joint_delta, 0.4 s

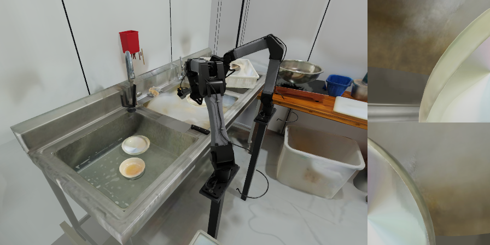R joints 9 91 65 -47 -13 31, 328 -212 169, 24 28 -93, -29 -89 -34, 4. L joints -42 127 117 -70 19 -66, 319 -40 181, -9 -34 -94, 40 -87 28, 20. Camera -193 848 707, 48 -68 -55, -82 -58 0

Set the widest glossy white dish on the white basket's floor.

R500493499501505499496 L499497494507502503520
